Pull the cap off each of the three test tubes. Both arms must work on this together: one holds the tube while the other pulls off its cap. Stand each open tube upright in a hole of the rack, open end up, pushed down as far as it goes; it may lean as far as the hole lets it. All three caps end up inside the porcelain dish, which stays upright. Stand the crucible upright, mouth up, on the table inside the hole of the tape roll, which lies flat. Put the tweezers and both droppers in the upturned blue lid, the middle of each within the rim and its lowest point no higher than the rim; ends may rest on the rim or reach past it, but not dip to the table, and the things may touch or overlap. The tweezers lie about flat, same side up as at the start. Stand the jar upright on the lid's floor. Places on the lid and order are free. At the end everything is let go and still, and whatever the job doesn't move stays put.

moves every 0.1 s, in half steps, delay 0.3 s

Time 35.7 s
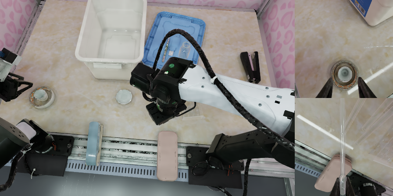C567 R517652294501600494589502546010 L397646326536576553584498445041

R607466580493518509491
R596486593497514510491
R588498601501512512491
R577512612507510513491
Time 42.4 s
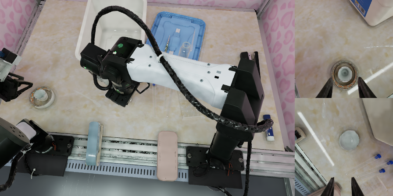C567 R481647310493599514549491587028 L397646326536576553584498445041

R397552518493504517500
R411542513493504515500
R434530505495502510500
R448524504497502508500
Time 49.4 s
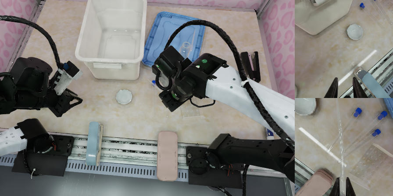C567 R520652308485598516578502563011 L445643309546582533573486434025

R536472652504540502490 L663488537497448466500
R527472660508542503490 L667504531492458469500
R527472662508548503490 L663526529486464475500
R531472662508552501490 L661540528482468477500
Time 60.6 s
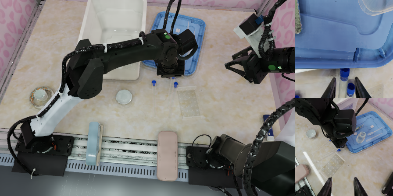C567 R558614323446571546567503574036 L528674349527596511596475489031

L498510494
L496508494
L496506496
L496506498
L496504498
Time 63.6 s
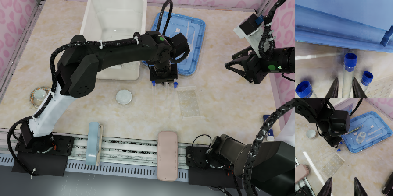C567 R558614323446571546567503574036 L521677341525597497597475497023

L503492488494500498500
L503492490494502498500
L503492490494502498500
L503492492
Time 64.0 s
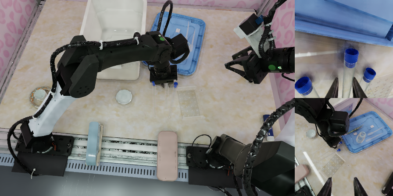C567 R558614323446571546567503574036 L521677340524597494597476498023

L504492494
L504496496
hold
hold
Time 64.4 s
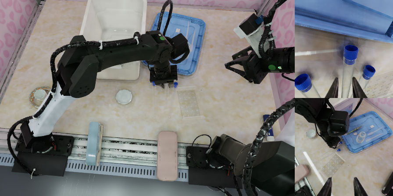C567 R558614323446571546567503574036 L521676338524597492597475498023

hold
hold
hold
L500504502
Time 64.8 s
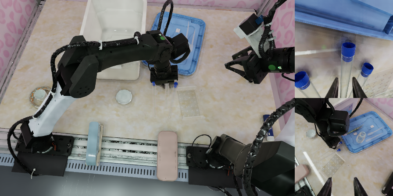C567 R558614323446571546567503574036 L521676338525596491597475498023

L498504502
L500504502
L500504502
L500504502502500500477
L500504502502500500477
L498504502500500500488
L498504502500500500488
L498504502500500500488
L498482502
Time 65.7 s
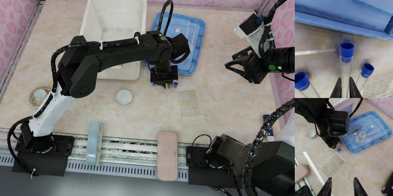C567 R558614323446571546567503574036 L521676338525596491597475498014

L496462502
L496428500
L494398500
L496386500513506493490
L494388498525512490490
L494402496539518485490
L502402500548524478490
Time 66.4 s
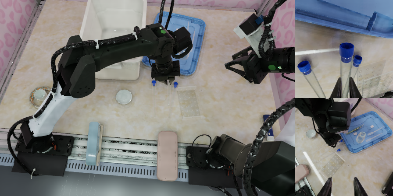C567 R558614323446571546567503574036 L523668339526596492596473498014

L515404509556526472490
L528406522559526465490
L532410530561526463490
L534410529563526463490
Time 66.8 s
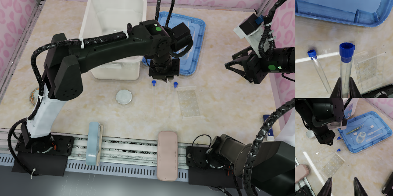C567 R558614323446571546567503574036 L521659336529596501595471486014

L536404529565526461490
L540396529567526459490
L540390529567526457490
L542386529567524455490
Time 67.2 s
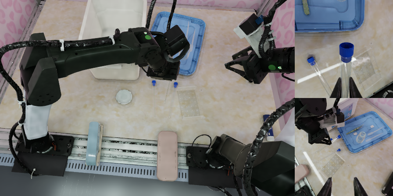C567 R558614323446571546567503574036 L522653336540590517588467466014

L542384527567524455490
L544380525567526455490
L546376520567526453490
L545372516567526453490
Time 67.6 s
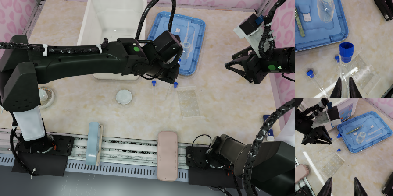C567 R558614323446571546567503574036 L525648337554578531578468446014

L547368510566526451490
L548364504568528449490
L552362498566528449490
L551360490566530447490
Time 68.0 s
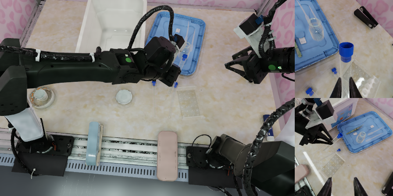C567 R558614323446571546567503574036 L529643338568562539565473429014

L566362469564532445490
L576370448560536445490
L581396433552534450490
L579432430545532454490
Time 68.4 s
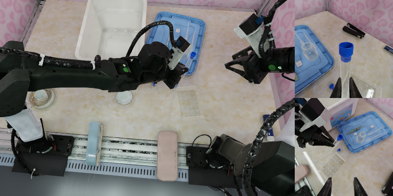C567 R558614323446571546567503574036 L535637337581543541551485415014

L554466452533522465490
L530480474524512470490
L511480491518506473490
L506478500514502473490
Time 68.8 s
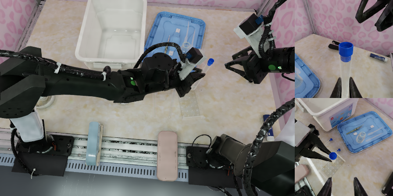C567 R558614323446571546567503574036 L547631326592523532534496406014

R489504493500504500500 L504478500512502475490
R481506485500508500500 L504480500510502477490
R472510478500512500500 L502468500510502479490
R468512474498514500500 L502458500510502479490
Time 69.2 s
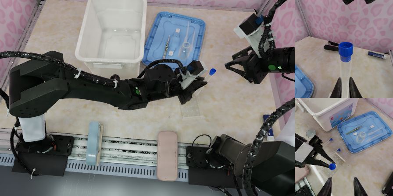C567 R558614323446571546567503574036 L549638324594518530531499405013

R468518480498514500500 L502450500508502479490
R471524488496516502500 L502450500508502479490
R474532506496514502500 L502454500509502481490
R479534520498512502500 L502456500507500483490
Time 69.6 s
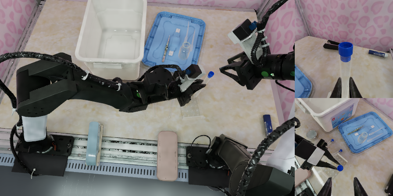C567 R554615319449571549569501572036 L549641324594517530530500405013

R486532529498512500500 L500460500507500485490
R491528533500510500500 L500466500505500488490
R498516528502510500500 L500474500503500492490
R504508522504508500500 L500480502504500494490
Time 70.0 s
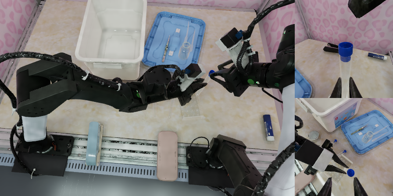C567 R548619317449571549571502571036 L549638324595513530530500405013

R505502516504506500500 L500486500
R503504512 L500488500
R503504508 L498492500
R502504506 L498494500
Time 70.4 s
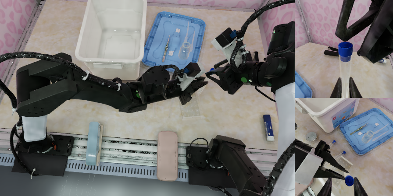C567 R547622320450571550573503569036 L550636324595509530530501405013

R502504504 L498494500
R500502504 L498494500
L498494500
L498496500
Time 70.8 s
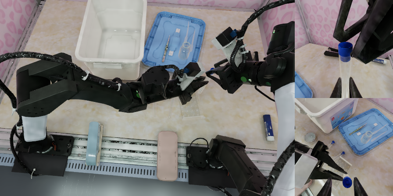C567 R547622320451571551573502568036 L550635324595508530530501405013

L500496500
L500496500
L500496500
L500496500
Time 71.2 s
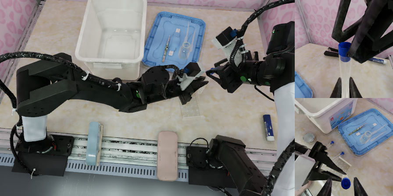C567 R547622321451571551574502567036 L550635324595508530530501405013

hold
hold
hold
hold
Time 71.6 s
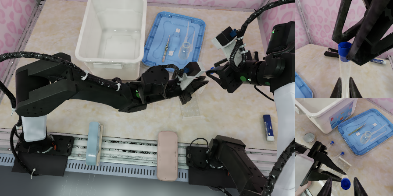C567 R547622321451571551574502568036 L550634324595508530530501405013

R502500504
R503502510
R503500510
R503498508
R502496506
R502496504
R502496504504500498464
R502496504504500498464
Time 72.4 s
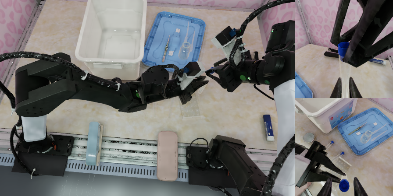C567 R547623322451571550574503568036 L550634324595508530530501405013

R502496502502500498485
R500496502502500500487
R500496502502500500487
R500496502502500500487
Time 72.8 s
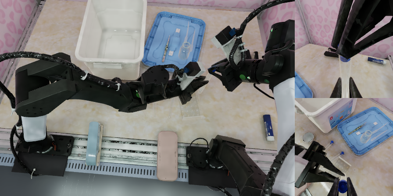C567 R548623322451572550574503568014 L549635324595508530530501405013

R500486502 L498504500496500506490
R500476502 L498508500495500510490
R500466502 L496512498493500517490
R502458502 L496516498493500519490
R502458502 L496528498492500523490
R502462502 L494540498492500525490
R500466502 L494552498490500527490
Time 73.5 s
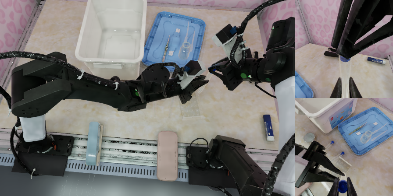C567 R547621322451572549574504568014 L549633324595509529530501404013

R500468502 L492560499490500529490
R500466504 L492566497488500531490
R500464504506500500490 L490572497489500533490
R500466504508500499490 L490576497489498533490
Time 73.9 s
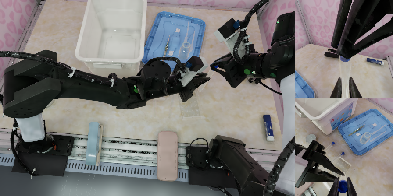C567 R548618322451572549574504567014 L549629324595511529529501404013

R500470504508500499490 L488580497490498531490
R498474504508500499490 L490584499490498529490
R498476504508500499490 L488586501490498529490
R498476506508500499490 L488586501490498529490
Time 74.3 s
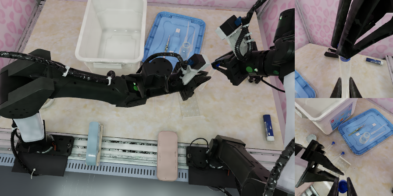C567 R548616322452573548574505567014 L549627324595514529529501404013

R498476506508500501490 L490586501490498529490
R498476506508500501490 L490584501490498529490
R498484504506500502490 L490574501492498525490
R496506496 L496532502497498508490
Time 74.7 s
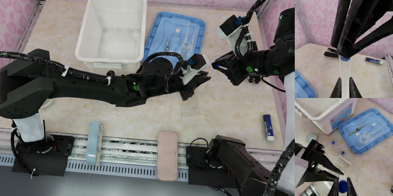C567 R548615322452573548574504567014 L549628323595515528528501404013

R496514494492500505490 L504492502
R496514494492500505490 L508470503503498488490
R498516494492500503490 L508468503503500488490
R498514496494500502490 L508468505503500488490
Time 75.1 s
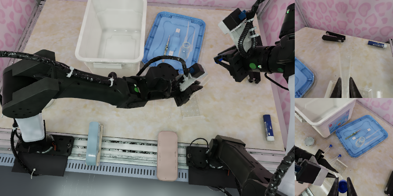C567 R548611323453571553574499567014 L546642323590533528529501404013

R500510496 L508470501503500488490
R500506498 L508476499503500490490
L506482500502500494490
L502490502
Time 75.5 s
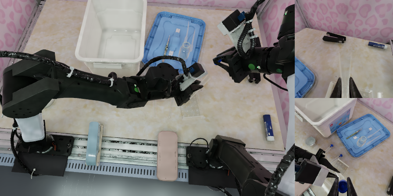C567 R548612323452571552574501567014 L547641323591531528529501404013

L500494502
L500496500
L502496500
L502496500
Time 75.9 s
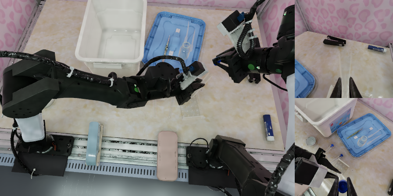C567 R548613323452571551574502567014 L547639323592528529530501404013

L500496500
L500496502
hold
L500496500
L502496500
R514518501 L506492500503500490490
R530538502 L510490499507500481490
R546556504 L512490497508500473490
R551560506504494498490 L512500495510500471490
R549560508508490497490 L508520493506502479490
R549560510510488495490 L503530490505502484490
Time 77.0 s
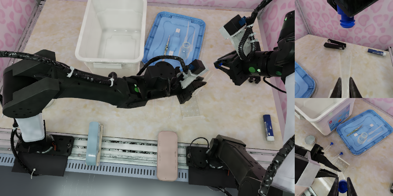C567 R551617322452572550576505565014 L549635324593522529530501405013

R545554511512488495490 L499534490503502490490
R543548511514488495490 L495540488
R533536511514490495490 L495546488
R525526510512490495490 L493550490
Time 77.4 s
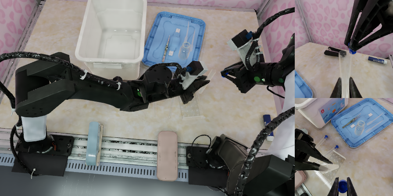C567 R559629322452573549577508564014 L551635324595509530530501405013

R513510507510492495490 L493546490
R504502506508492497490 L493542489
R500498504506496498490 L493536490
L493534490
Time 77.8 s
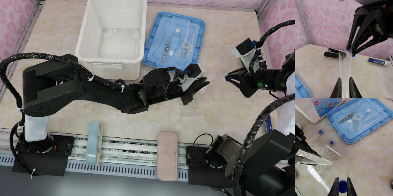C567 R565635323452572550575505566014 L551637324595506530530501405013

L493536489498502506490
L493538489498502506490
L493536490498502506490
L496522494
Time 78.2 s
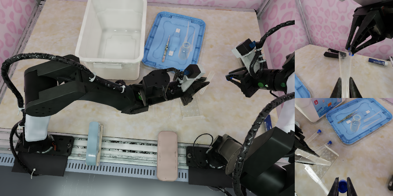C567 R566636324452572550574503567014 L551637324595505530530501405013

L498506498
L500494500
L500494500
hold
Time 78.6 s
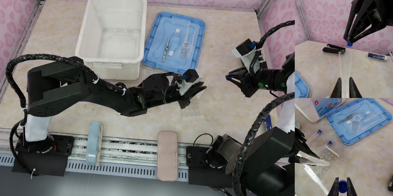C567 R566636324451571551574503567014 L550642323595509530530501405013

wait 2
L500504498
L500510498
L500518496
L500528496
L500536496
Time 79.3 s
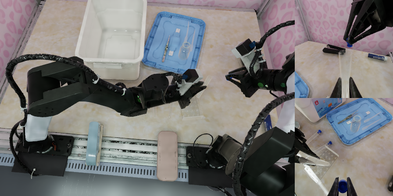C567 R566636324451571551574503567014 L550642323595508530530501405013

L500534496
L500528498
L500520498
L500520498
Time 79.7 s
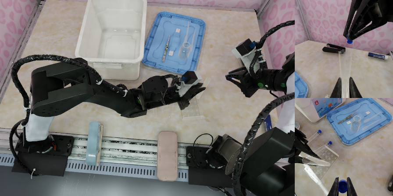C567 R566635324451571551574502567014 L550645323595508530530501405013

L500522498
L500526498
L500524498
L500516498
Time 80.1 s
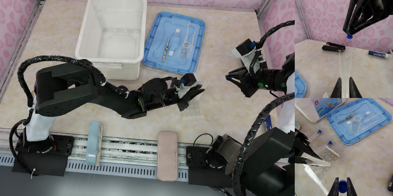C567 R566635324451571551574502567014 L550647323595507530530501405013

L500510498
L500506498
L500508498
L500510498
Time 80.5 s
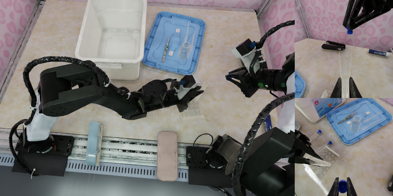C567 R566635324451571551574502567014 L550649323595507530530501405013

L500510498
L500508498
L500506498
hold
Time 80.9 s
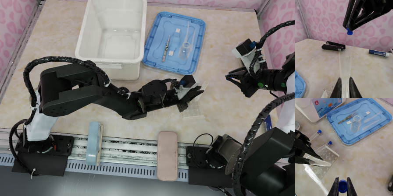C567 R566635324451571551574502567014 L550649323595507530530501405013

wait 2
L500500500500500500518
L500500500500500500518
L500500500500500500515
hold
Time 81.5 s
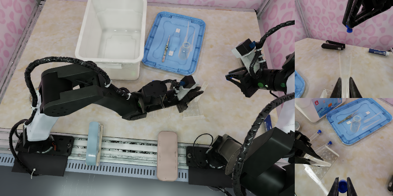C567 R566635324451571551574502567014 L550650323595508530530501405014

hold
hold
L475494492
L449488484
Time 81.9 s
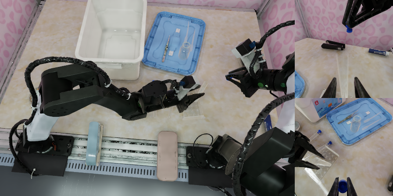C567 R566635324451571551574502567014 L550650323595508530530501404030

L406474481497496508500
L383434487497494508500
L367398492497488508500
L356406499495482514500
R477484488500496500490 L345442496492476525500
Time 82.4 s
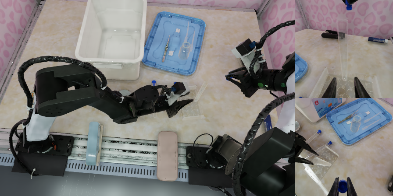C567 R566635324451571551574502567014 L539657319594517529529501404030

R456468477502492502490 L337476495489472535500
R413450463502486502490 L333494489483466543500
R380440455498484506490 L328502483478460548500
R357466465492482507490 L330510481470452554500
